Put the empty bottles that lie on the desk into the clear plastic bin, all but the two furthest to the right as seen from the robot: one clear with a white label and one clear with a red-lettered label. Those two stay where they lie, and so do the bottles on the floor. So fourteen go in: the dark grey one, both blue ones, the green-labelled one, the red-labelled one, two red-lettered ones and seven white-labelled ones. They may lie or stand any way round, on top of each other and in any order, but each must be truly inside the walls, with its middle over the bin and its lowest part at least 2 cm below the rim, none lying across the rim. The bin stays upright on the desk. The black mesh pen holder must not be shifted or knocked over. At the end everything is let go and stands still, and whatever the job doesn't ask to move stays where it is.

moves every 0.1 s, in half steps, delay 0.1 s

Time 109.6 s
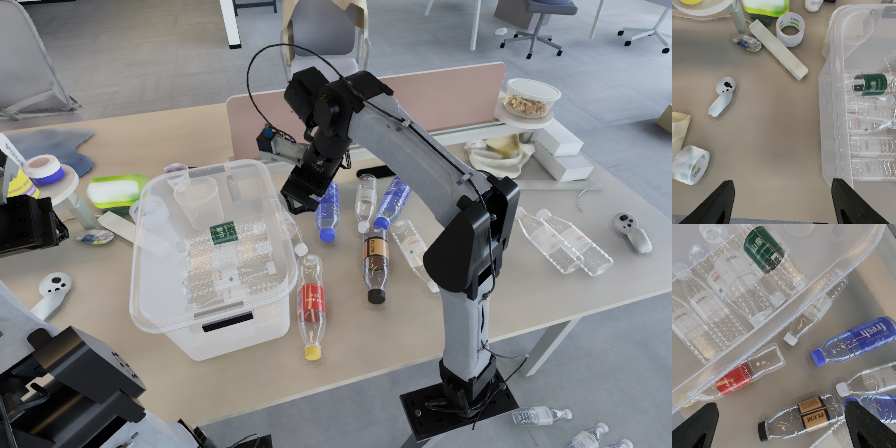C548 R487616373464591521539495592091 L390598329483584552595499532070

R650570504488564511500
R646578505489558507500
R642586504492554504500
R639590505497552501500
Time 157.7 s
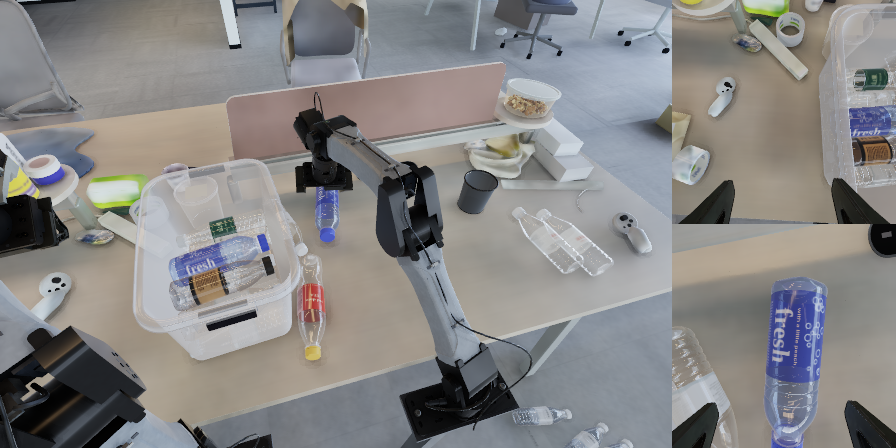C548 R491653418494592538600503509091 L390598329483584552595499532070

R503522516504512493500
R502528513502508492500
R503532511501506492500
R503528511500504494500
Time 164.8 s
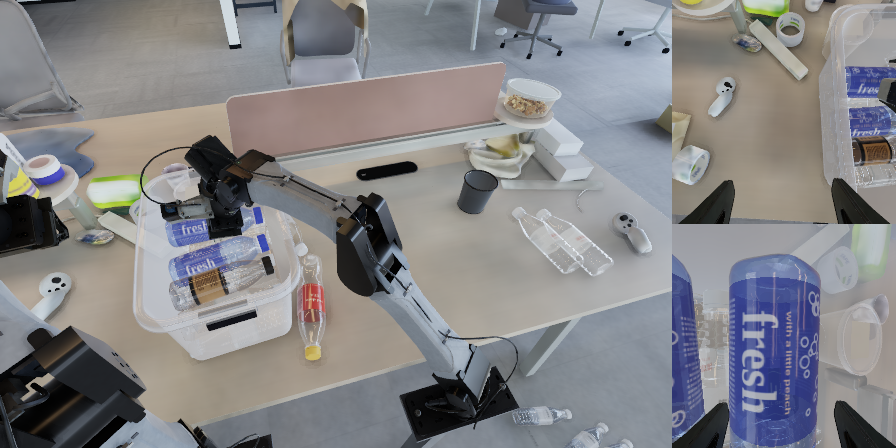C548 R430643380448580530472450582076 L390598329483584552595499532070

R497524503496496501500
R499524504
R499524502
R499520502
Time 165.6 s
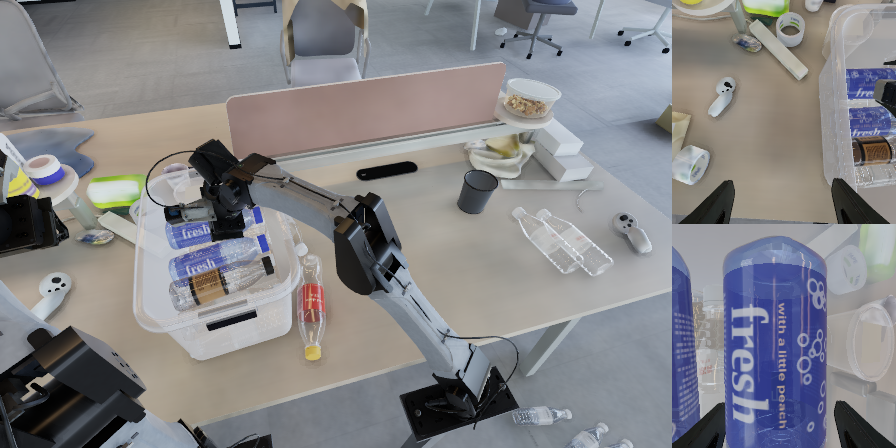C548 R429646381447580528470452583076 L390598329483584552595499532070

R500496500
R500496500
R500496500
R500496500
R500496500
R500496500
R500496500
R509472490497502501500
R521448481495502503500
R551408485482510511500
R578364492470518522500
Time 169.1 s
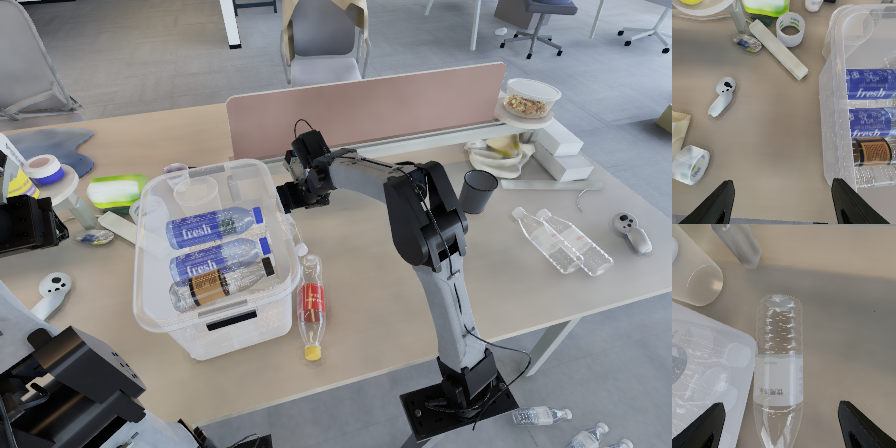C548 R470656406450580534580527553082 L390598329483584552595499532070

R497506497
hold
hold
hold
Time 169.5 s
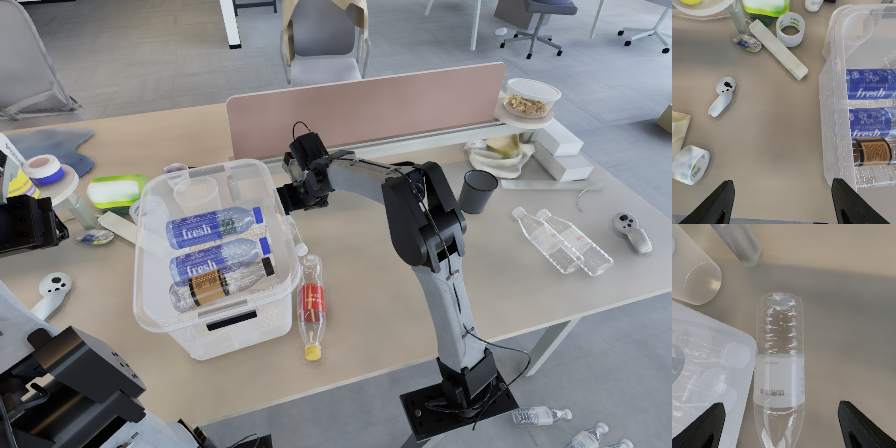C548 R470657405451580534581527553082 L390598329483584552595499532070

hold
R495520496500500500494
R490544493500502500494
R488566486499502497493
R487578481495502496500
R488576484
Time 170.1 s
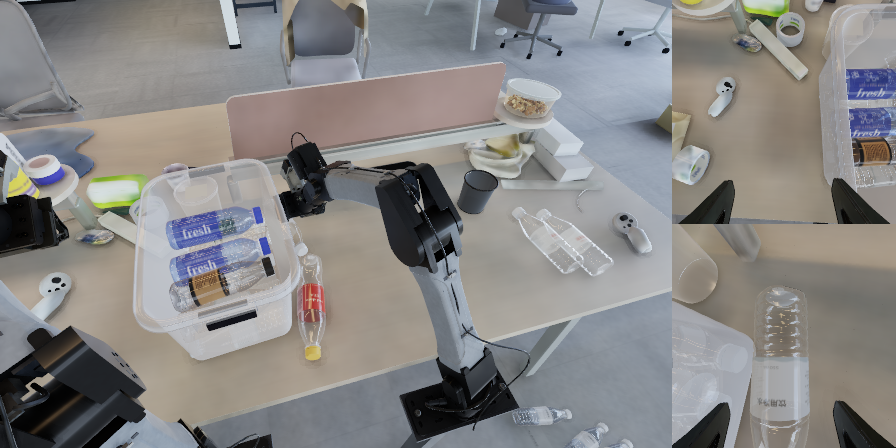C548 R468664404451580535580526553074 L390598329483584552595499532070

R489566488
R492552493
R494542494
R497522497
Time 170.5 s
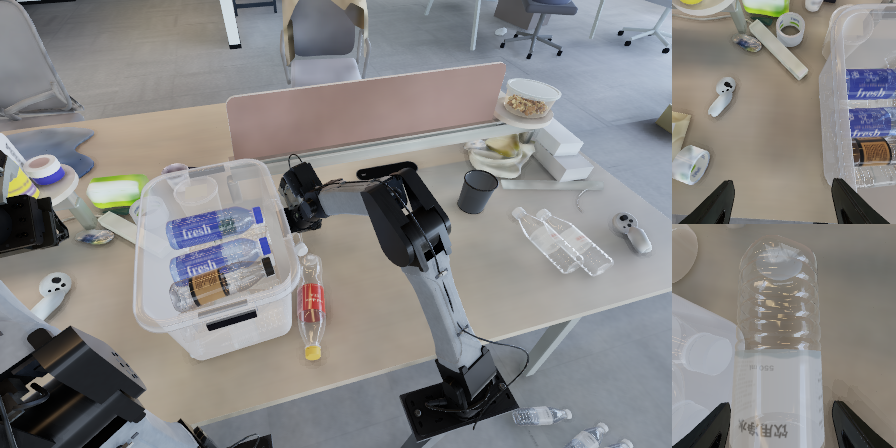C548 R465676402452581534581527553073 L390598329483584552595499532070

R501508498
hold
hold
R499498502502502501494
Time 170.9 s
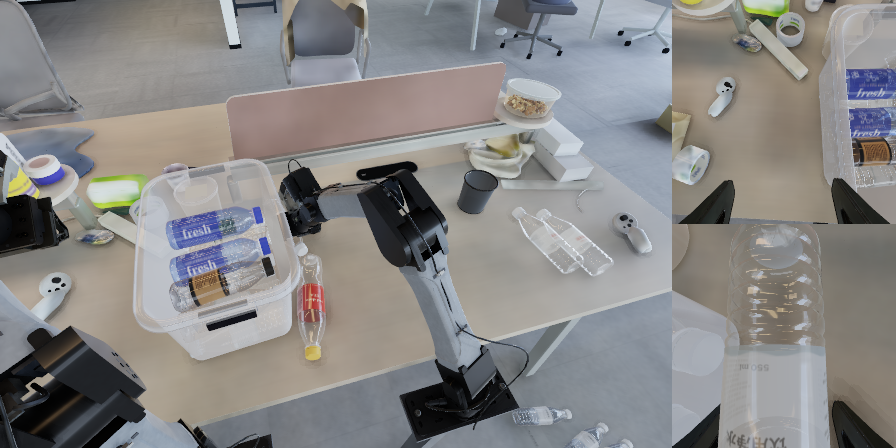C548 R465678402452581534581526552073 L390598329483584552595499532070

R499498502502502501494
R500498500500500500489
R500498500500500500489
R499496502500500500489
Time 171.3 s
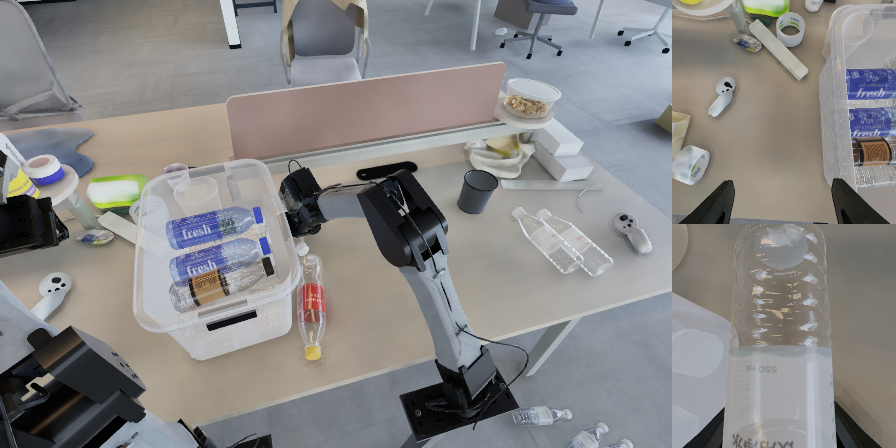C548 R465678402452581534581526552062 L390598329483584552595499532070

R499496502500500500489
R499496502500500500489
R499496502500500500489
R499496502500500500494
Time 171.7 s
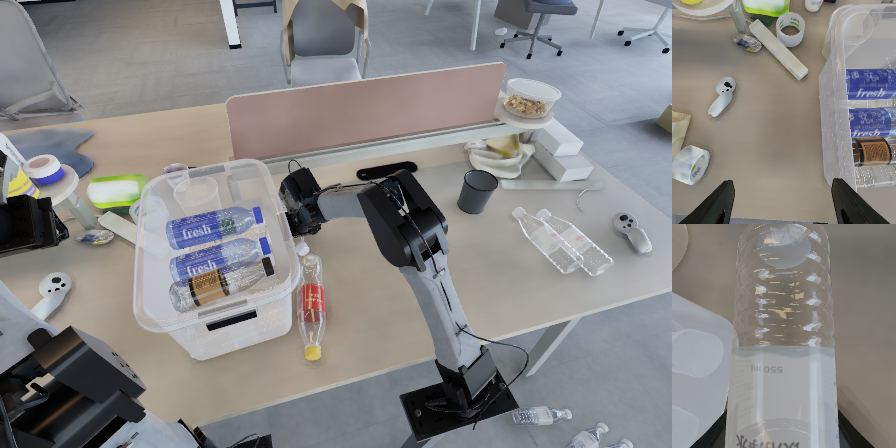C548 R465678402452581534581526552058 L390598329483584552595499532070

R499496502500500500494
R499496502500500500494
R499496502500500500504
R499496502
R499496502
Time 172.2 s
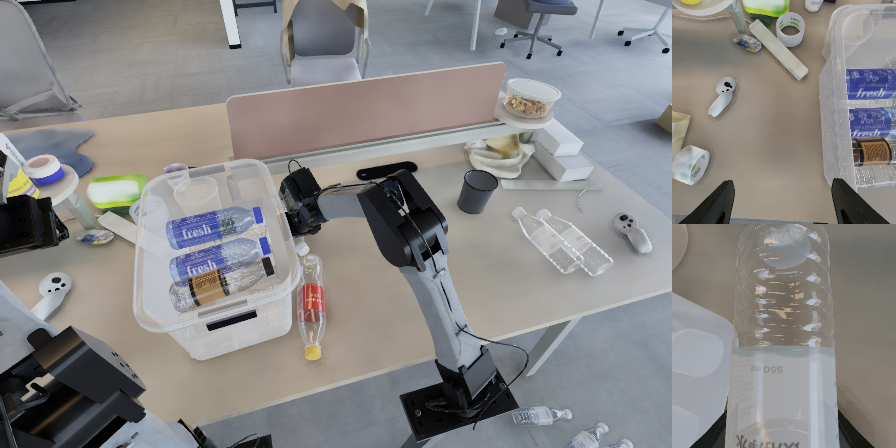C548 R465678402452581534581526552058 L390598329483584552595499532070

R499496502
R510472507
R521446513
R537400516503504505500
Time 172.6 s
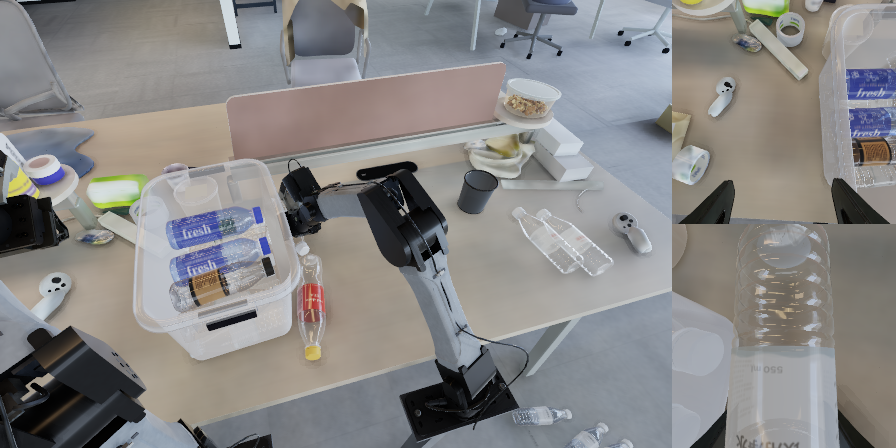C548 R466677401453582533582526551058 L390598329483584552595499532070

R551356518507506511500
R558312521513514517500
R557282518519518521500
R546276500519520521500
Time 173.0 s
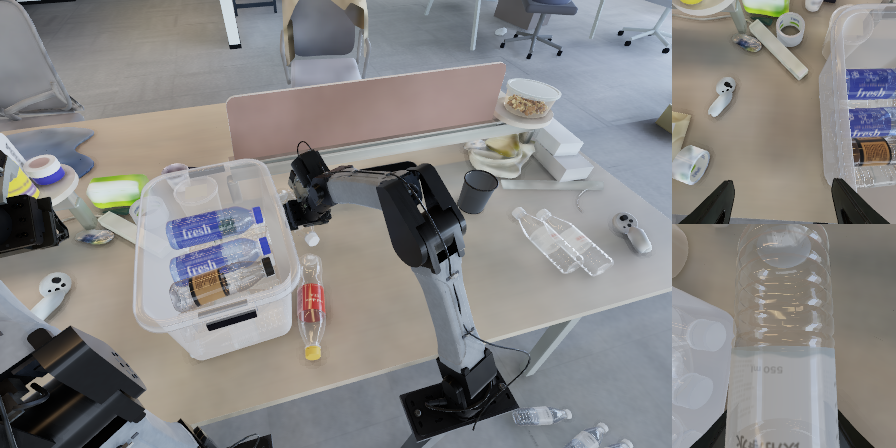C548 R475664401457584532585526547058 L390598329483584552595499532070

R538284491518522516500
R531296476518524510500
R525304468520526504500
R509312452519524500500
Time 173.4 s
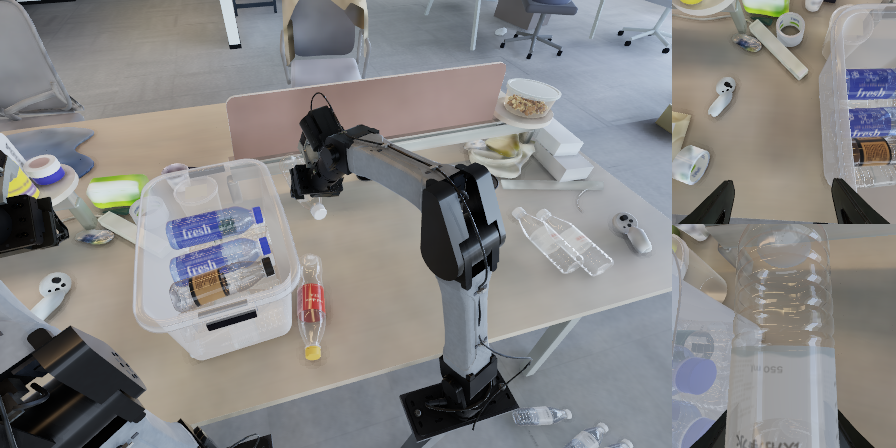C548 R482632396459582540589526537058 L390598329483584552595499532070

R488318433520518498500
R465346419518506497500
R456372414514498496500
R436420406508482494500
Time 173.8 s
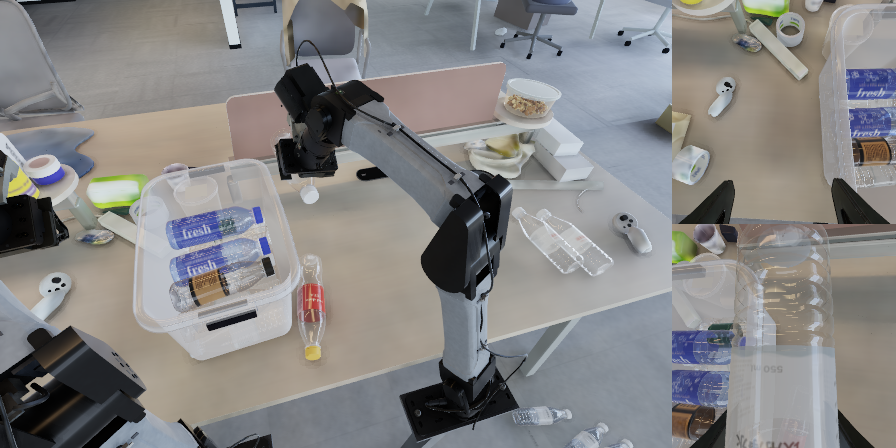C548 R478610383464583543591520537058 L390598329483584552595499532070

R414468403502468494500
R401522397496450492500
R398546392494438492500
R406564386493420496500
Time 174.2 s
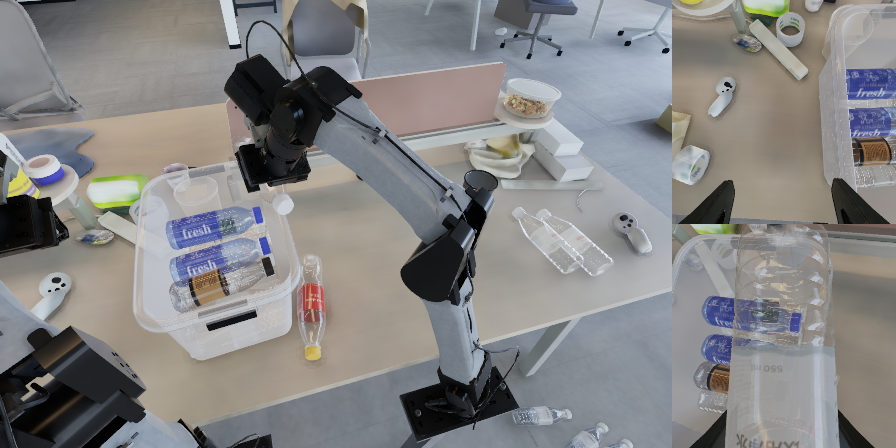C548 R465604365459584537583517554058 L390598329483584552595499532070

R410584381492406499500
R435598382489396503500
R455582385488388511500
R479564395488386517500
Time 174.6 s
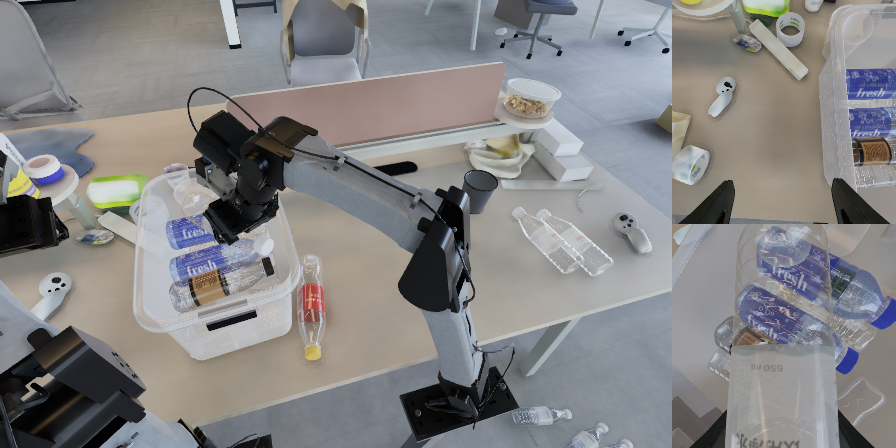C548 R451622349453587511554518582058 L390598329483584552595499532070

R491554403488382524500
R501546418488392525500
R502546434488402525500
R508554456488424519500
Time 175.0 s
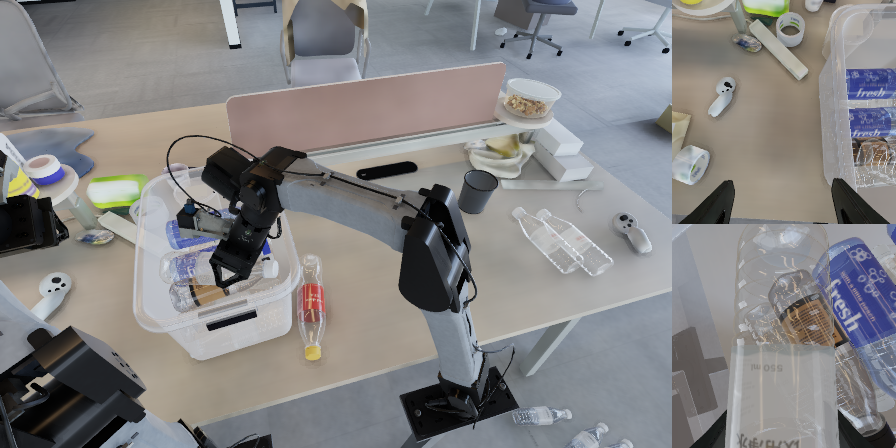C548 R450633336451585479503526596058 L390598329483584552595499532070

R511564466487440513500
R510554474490458511500
R509540480491470510500
R506524489491482510514
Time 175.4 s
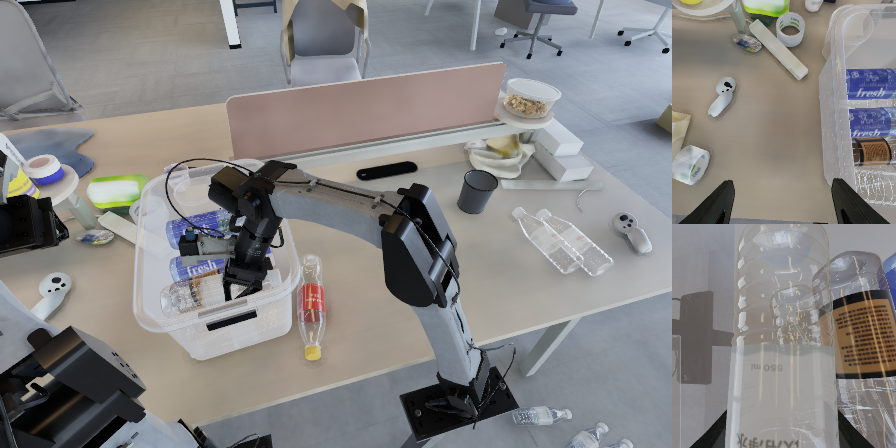C548 R451642331457582462475529592058 L390598329483584552595499532070

R504514495491490508513
R503510497492494506507
R503510497492496504500
R503510499492498504500
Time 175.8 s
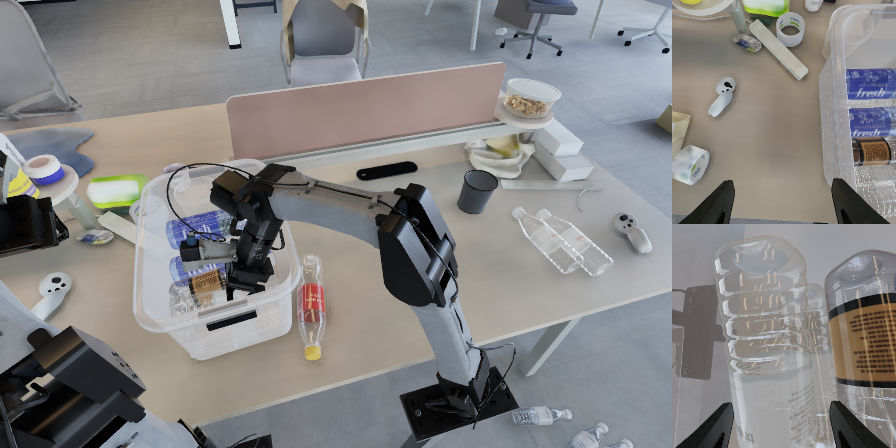C548 R451643330457581460470529591070 L390598329483584552595499532070

R504510499492498504500
R503510499493498502500
R500504500
hold
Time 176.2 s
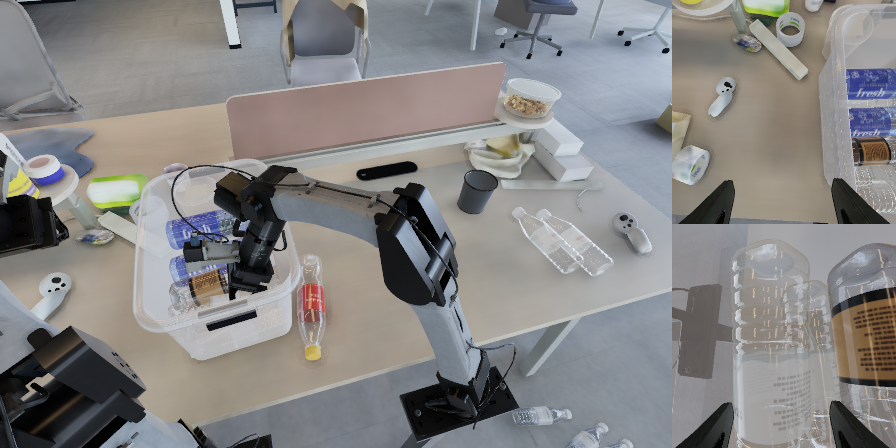C548 R452644330457579457469531590070 L390598329483584552595499532070

hold
hold
hold
R503474509502502501500
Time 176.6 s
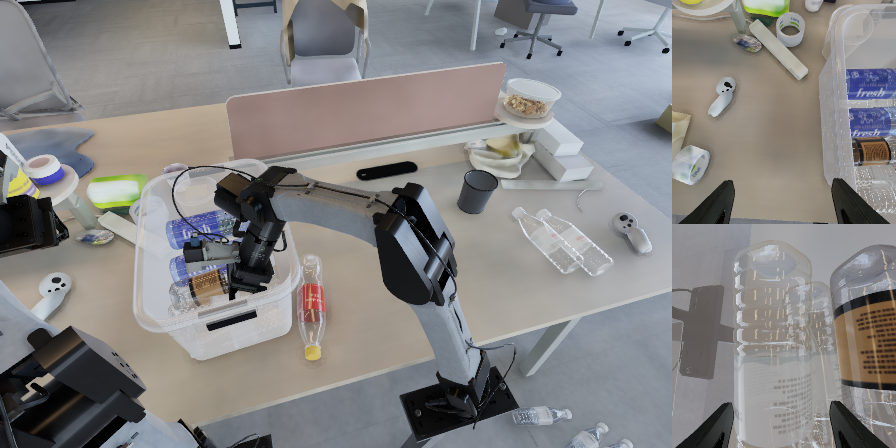C548 R452644330457579456468532589070 L390598329483584552595499532070

R505446518502504501500
R524402537507512504511
R537368550513520511511
R565354559517528512506
R586336559522536511500
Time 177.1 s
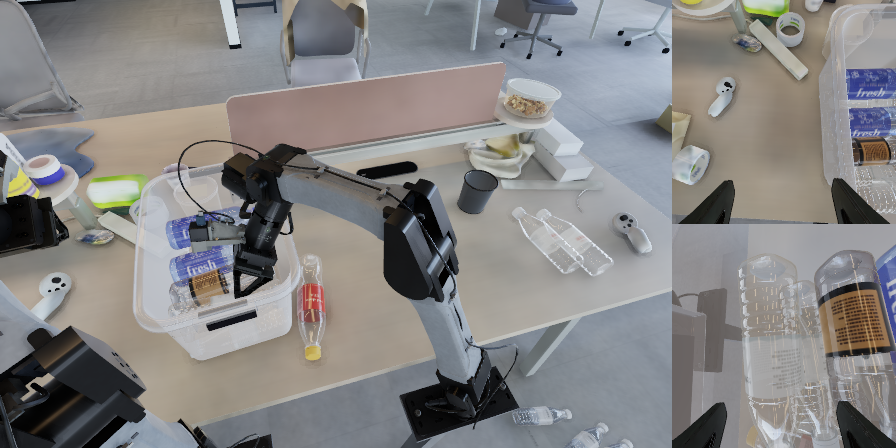C548 R456635335456579458475534591080 L390598329483584552595499532070

R606342563522548511500
R623364569519558506500
R628416566507568498500
R628464558496574492500
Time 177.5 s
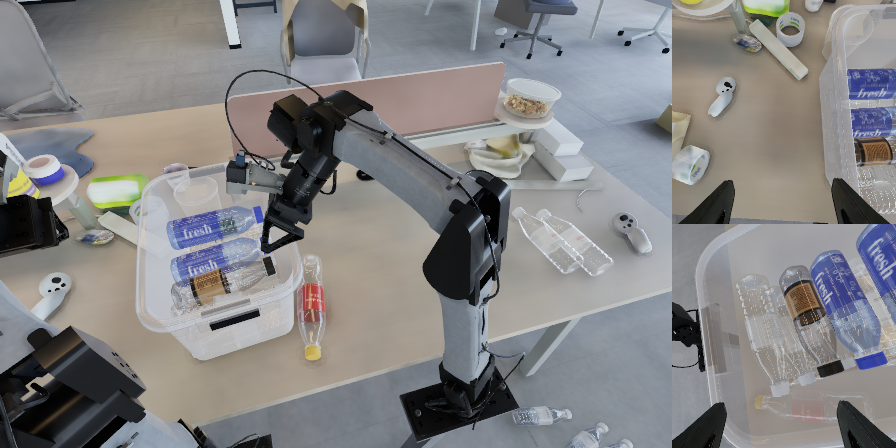C548 R473614347443579476496527596080 L390598329483584552595499532070

R614520551484582491500
R602548550477590493500
R583578537472598495500
R568596530469606498500
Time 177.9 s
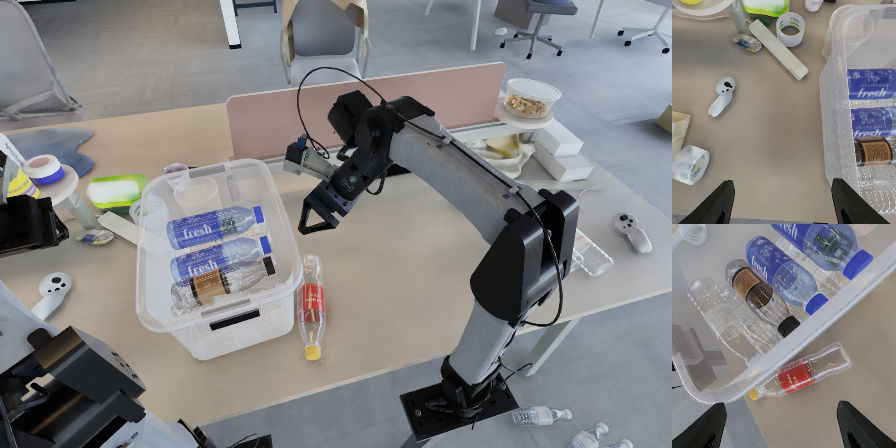C548 R489619357438579495536533587080 L390598329483584552595499532070

R544614519466610500500
R529624514466616502500
R514620509468612502500
R506614502470606503500
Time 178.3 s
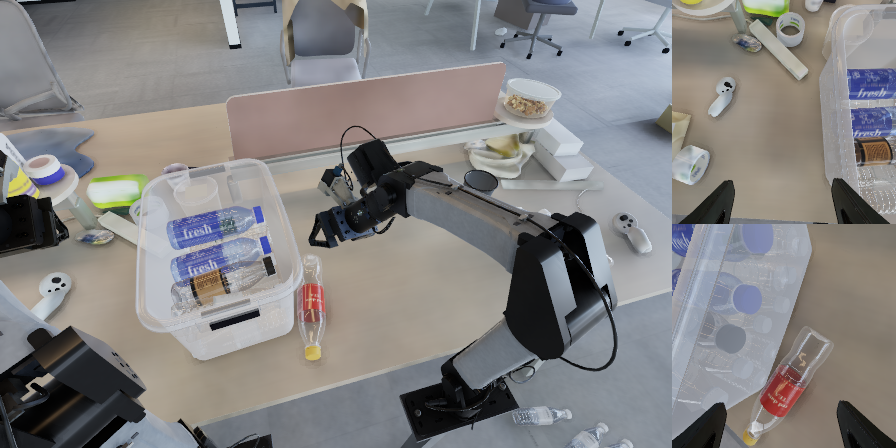C548 R494640362439577517571545554080 L390598329483584552595499532070

R501584503479590501500
R504564506485578501500
R507532511494556500500
R511516510497536497500
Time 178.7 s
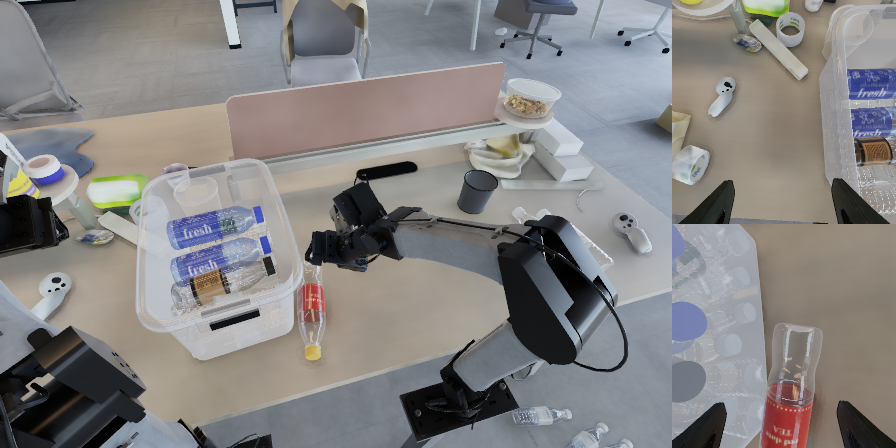C548 R492655361446579530584551518080 L390598329483584552595499532070

R510504509501522496500
R506496508503514497500
R504496506505510497500
R503496503505508497500
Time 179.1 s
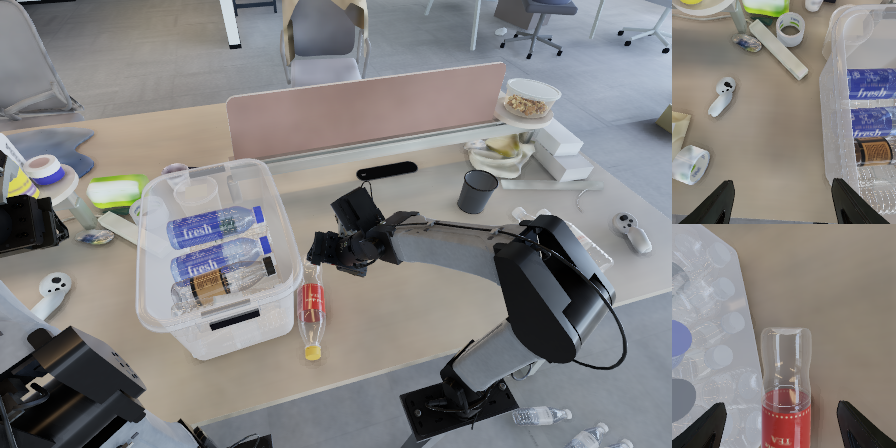C548 R493656362449580533586551508080 L390598329483584552595499532070

R503498503505506497500
R501496503
R501494503
R500494500
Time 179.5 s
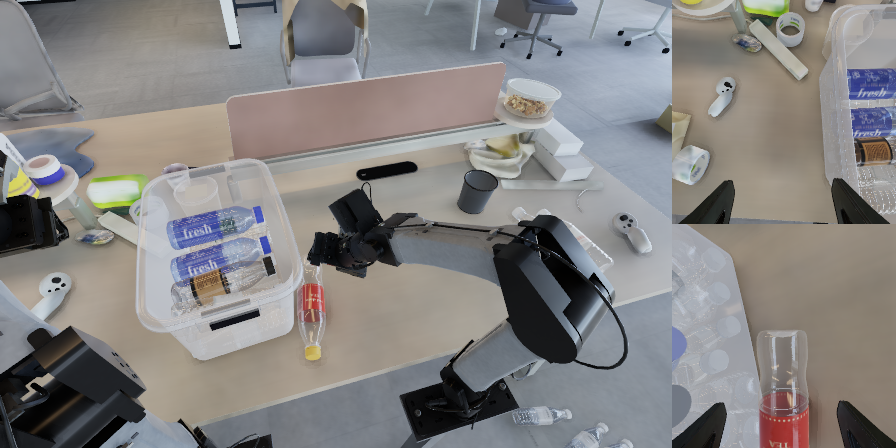C548 R493657362452580536587549506080 L390598329483584552595499532070

R500494500
R498494499
R498492499
R498494499
R498494499
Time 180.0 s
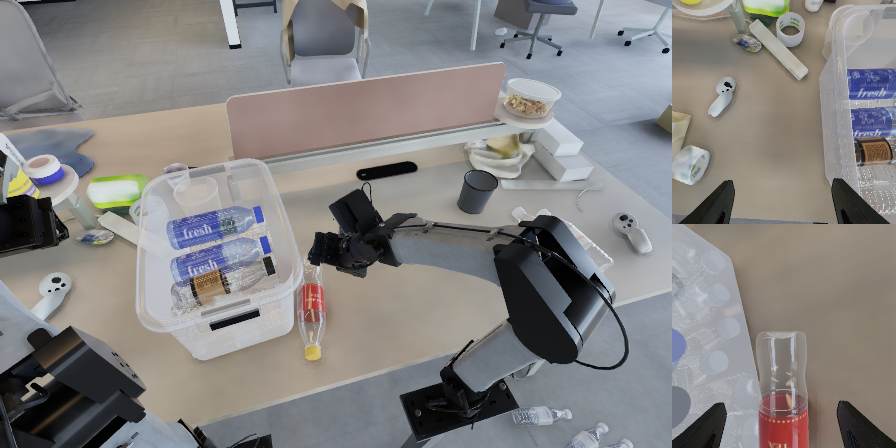C548 R494657362452580536587549506080 L390598329483584552595499532070

hold
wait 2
R486520491500496500494
R473540485500494500494
R464570482497496497492
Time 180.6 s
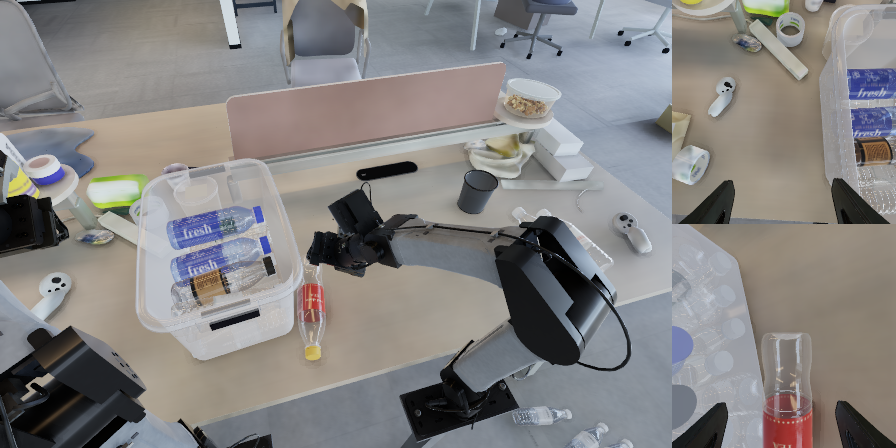C548 R492656362450578537585551509077 L390598329483584552595499532070

R464598486492500493495
R474600490490504491500
R483588493492504491500
R489564496494506494500
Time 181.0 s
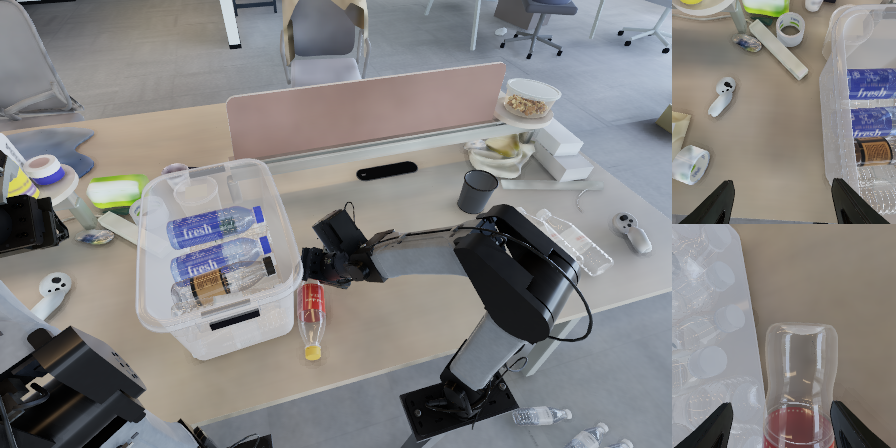C548 R484667360448577536585552512071 L390598329483584552595499532070

R492554498494506494500
R501542498494504492500
R507532498496504492500
R508526501496504494500
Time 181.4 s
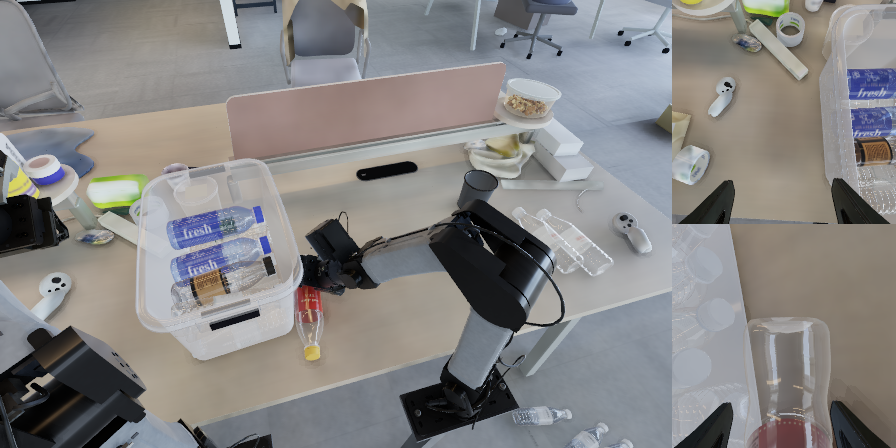C548 R482672360448578535585551511071 L390598329483584552595499532070

R506524500497504495500
R506524500496502494494
R507526498496502494494
R507520498497502495489
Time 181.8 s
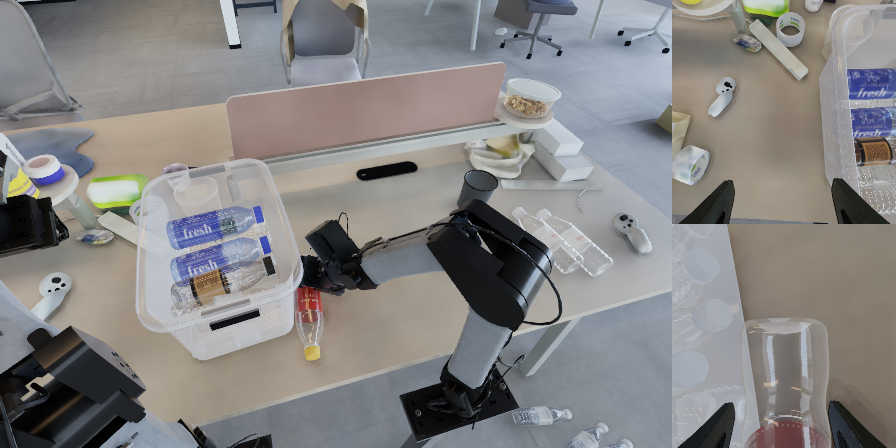C548 R482673360449578536585551510067 L390598329483584552595499532070

R504512499499502497489
R504506501499502497489
R502504501499500497489
R502504501501500498489
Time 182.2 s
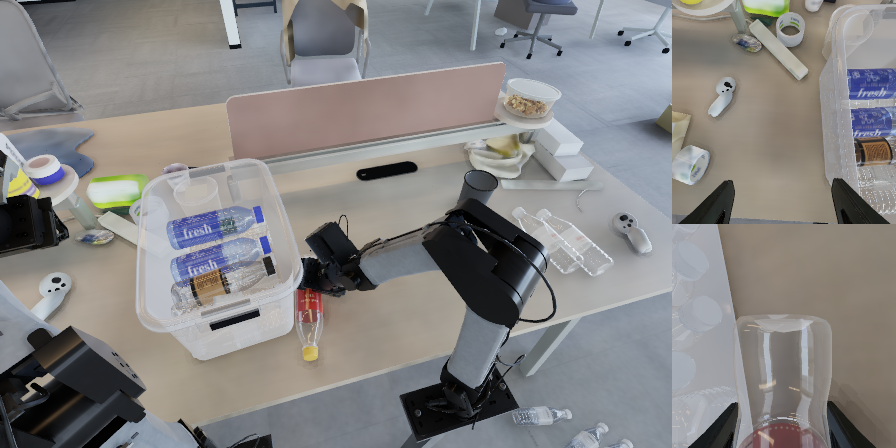C548 R482674359450579535586550509059 L390598329483584552595499532070

R502504501501500498494
R502504501499500497494
R502504501499500497494
R502504501500500500504
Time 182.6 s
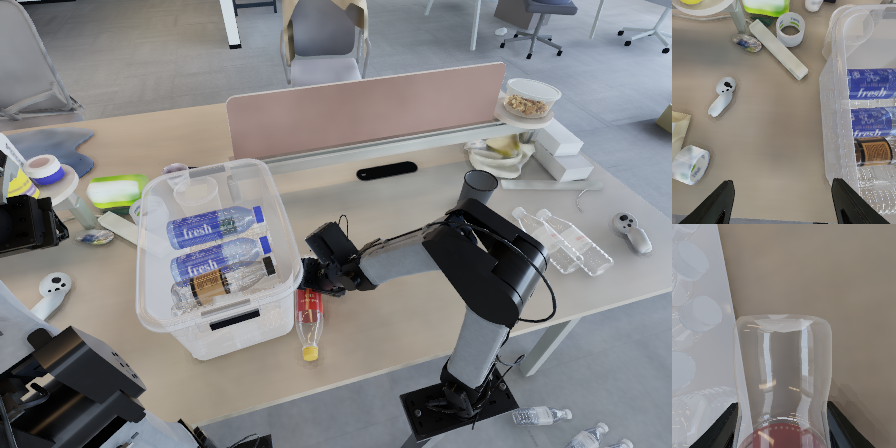C548 R482674359450579535586550509058 L390598329483584552595499532070

R497508501500500500514
R496514499500500500510
R496510499500500500505
R497504497
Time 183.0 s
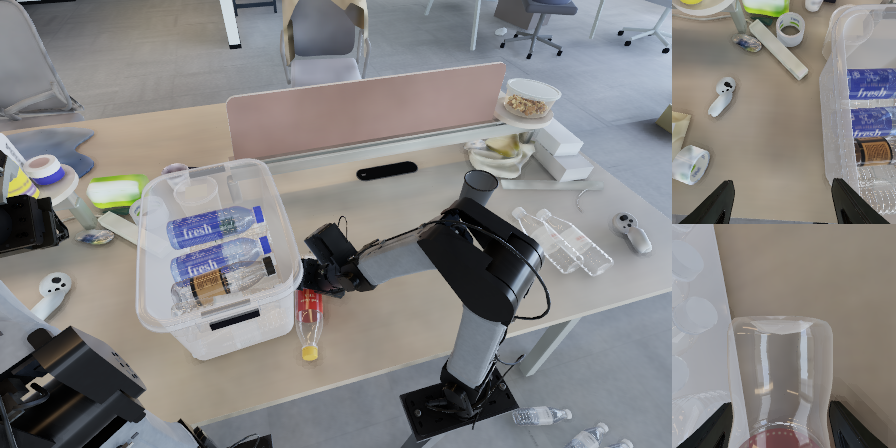C548 R482675360451579536586550509069 L390598329483584552595499532070

R497502495
R499504496
R499504496498500499494
R500504494498500499494
R497502495497498501489
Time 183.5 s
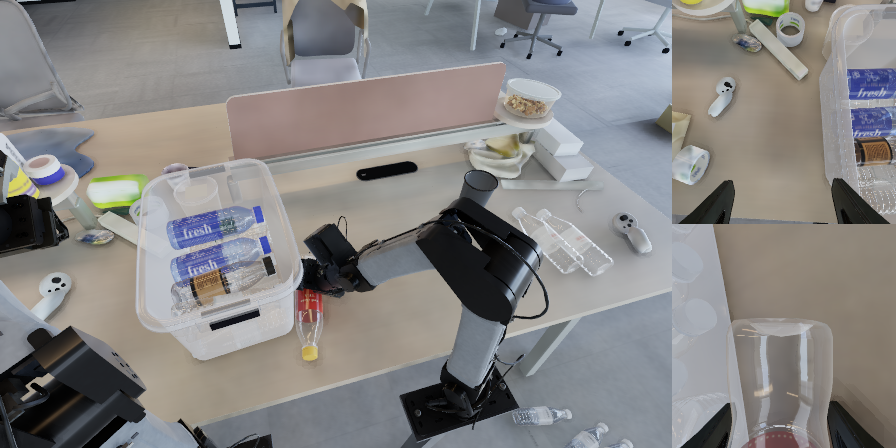C548 R482676360451579537587549509064 L390598329483584552595499532070

R497500495497498501489
R497500495497498501489
R497500495497498501489
R497500495497498501494
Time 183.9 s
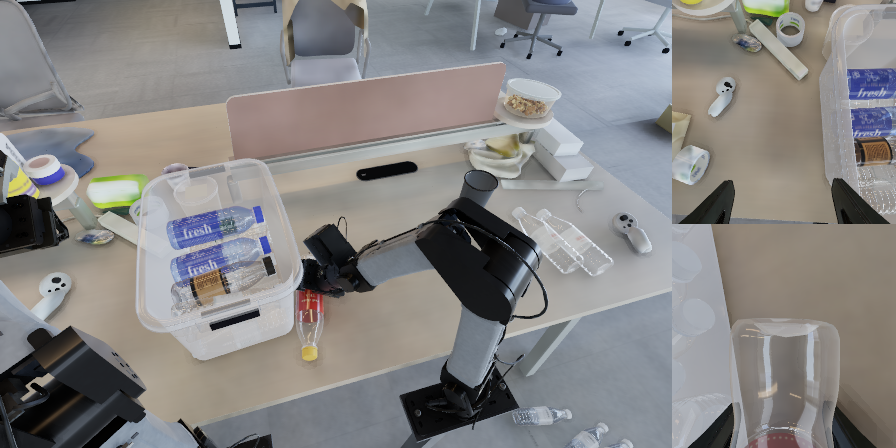C548 R482676360452579537587549509059 L390598329483584552595499532070

R499500496497498501494
R499500496497500501494
R499500496497498501504
hold
hold
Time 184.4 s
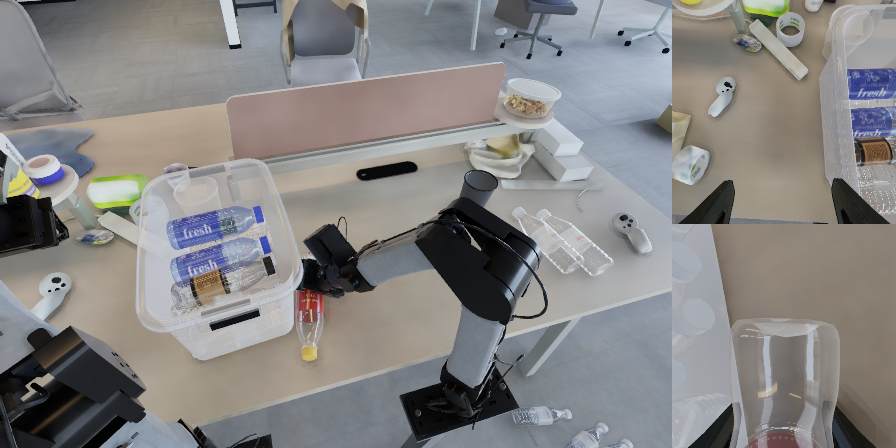C548 R482676360451579536587549509059 L390598329483584552595499532070

hold
hold
hold
hold
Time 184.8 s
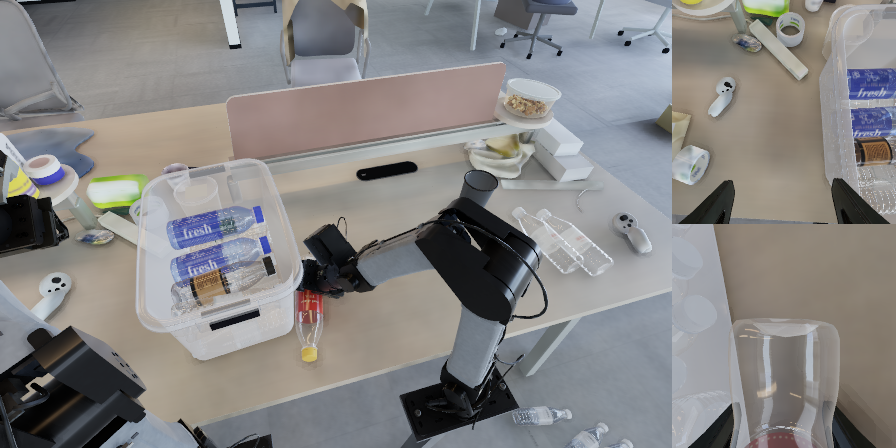C548 R482676360451579535586550509059 L390598329483584552595499532070

R516476503
R530452505
R540400513503496503500
R543358529508496509500
R520310550517490518500
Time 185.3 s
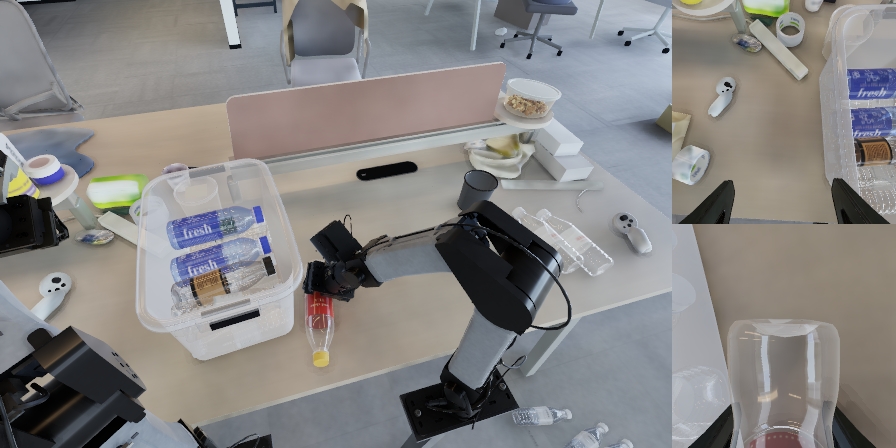C548 R490673355456586527590544505059 L390598329483584552595499532070

R494278563524484524500
R486272563523478526500
R487280555522472524500
R479284552522468524500
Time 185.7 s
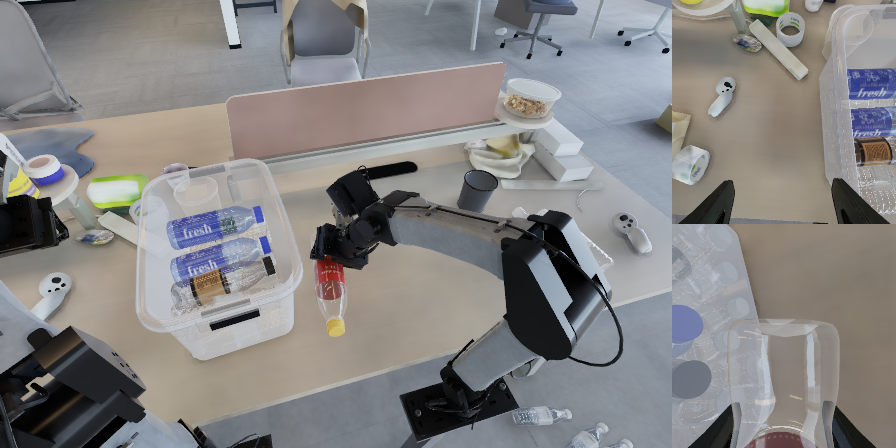C548 R493647360451584522587548509059 L390598329483584552595499532070

R472286548522464524500
R454312546518466523500
R440338542517470520500
R418374534517482518500
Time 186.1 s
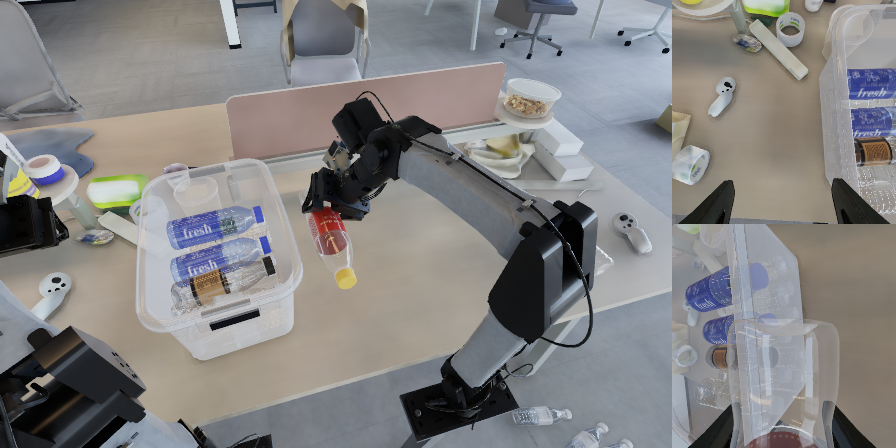C548 R489618365441579515580555522059 L390598329483584552595499532070

R403398528518494514500
R377436517515504511500
R360466516512512508500
R357504527508518507500
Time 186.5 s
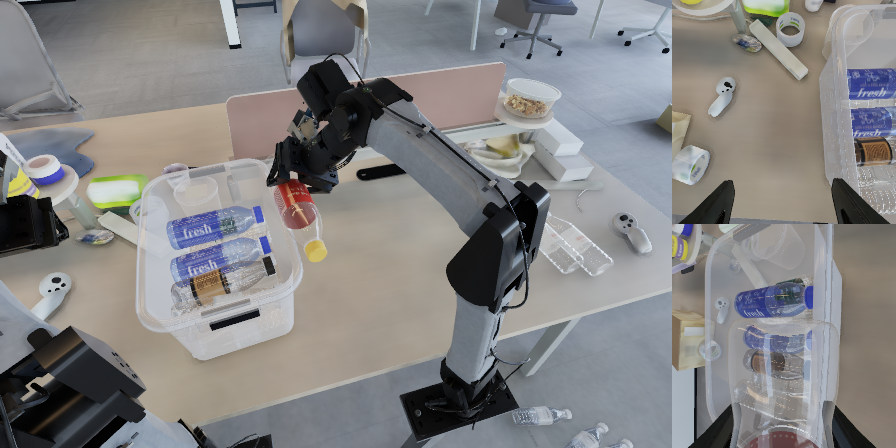C548 R471607367435575513574560530059 L390598329483584552595499532070

R360526537508522507500
R372544545507520504500
R380550547509516505500
R398544549509512505500
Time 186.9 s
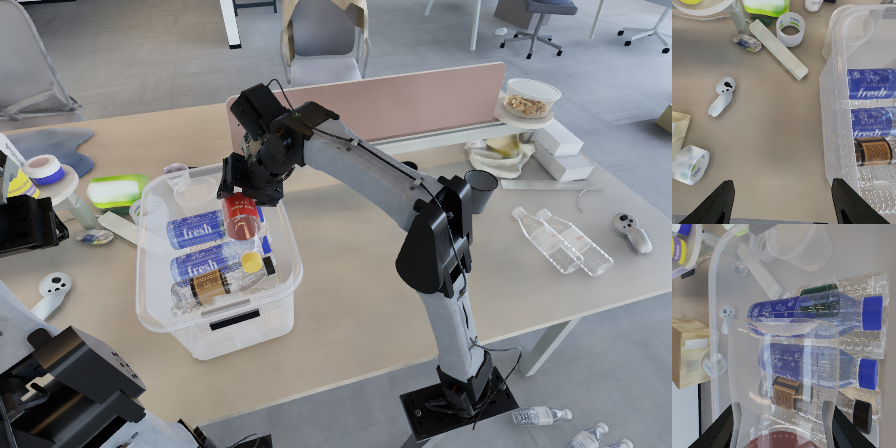C548 R447618369435575513575560527059 L390598329483584552595499532070

R414536546509508505500
R433516539512506508500
R448502532512504508500
R462490526514504509500
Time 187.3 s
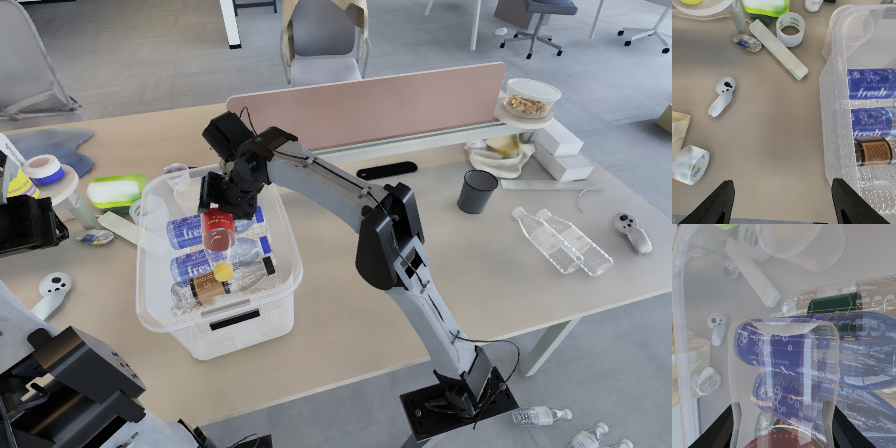C548 R434631373437577512577559524059 L390598329483584552595499532070

R470484522514504509500
R479480519513504506514
R484480518513504506511
R488476517513504506506
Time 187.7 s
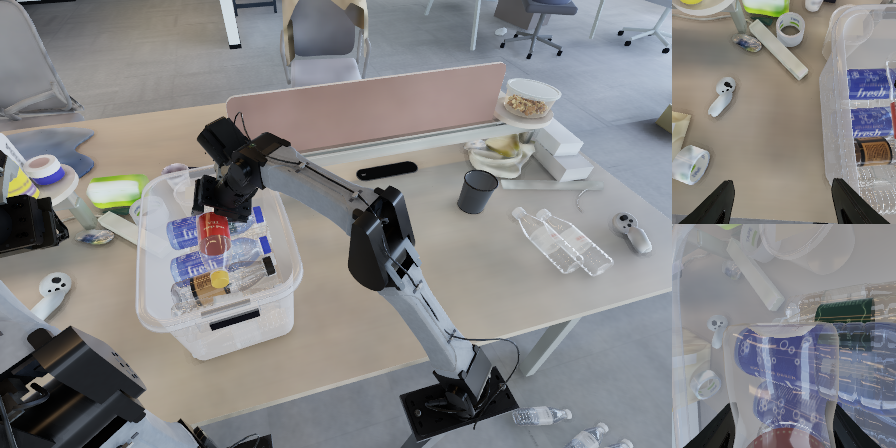C548 R430633374436576512576560525067 L390598329483584552595499532070

R491472516513504506500
R491474516511504506500
R491474516511504506500
R491474514511504506500
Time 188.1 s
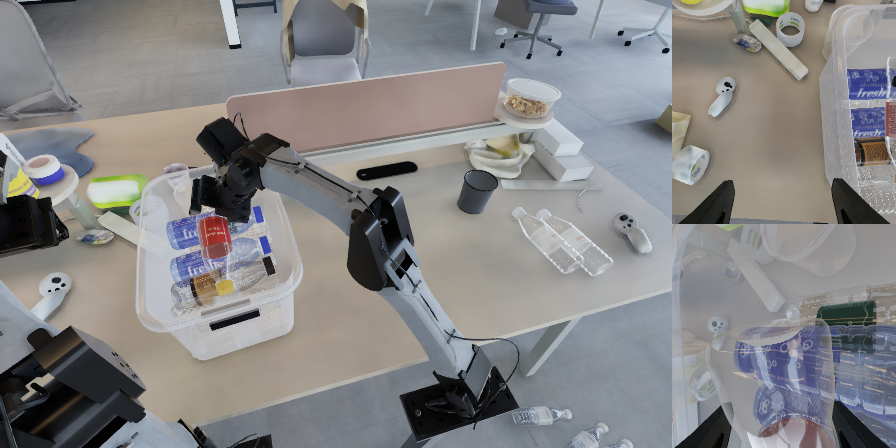C548 R430633375436575513576560526070 L390598329483584552595499532070

R494482511510504503500
R498490506
R499492504
R499492502
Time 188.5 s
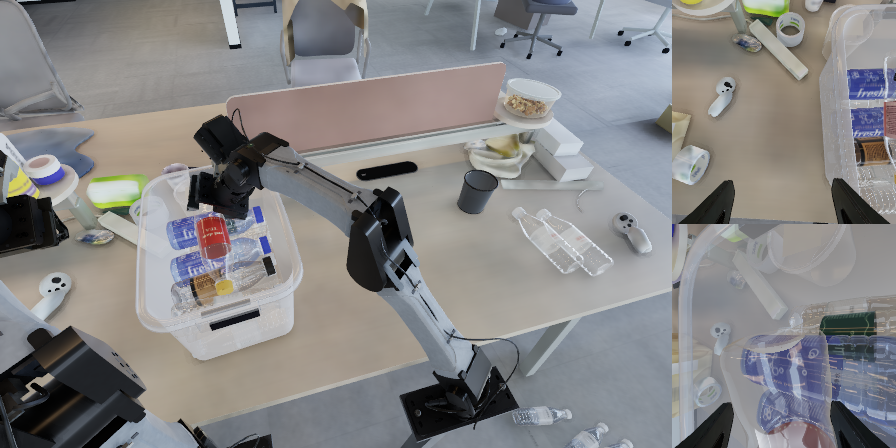C548 R429631376435574517575560527070 L390598329483584552595499532070

R500496500
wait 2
R518480502
R536460505
R574434499507504492500
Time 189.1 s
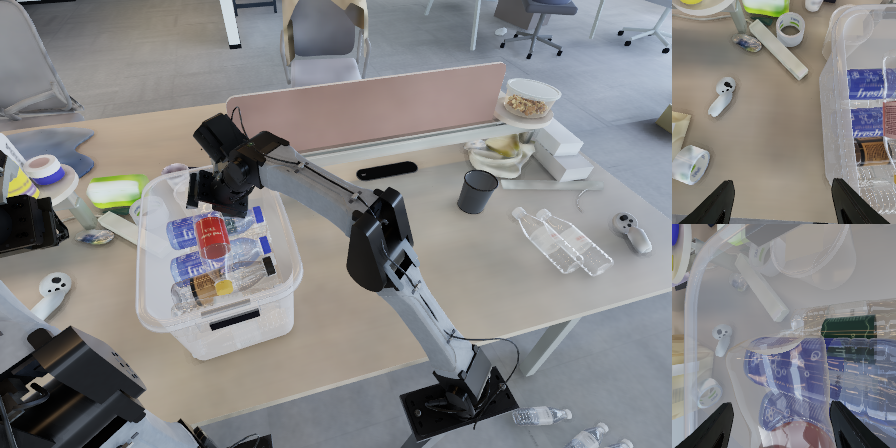C548 R430631376436575517576559526070 L390598329483584552595499532070

R600404488517506487500
R637384479530502472500
R658380471537498457500
R665404469540496448500
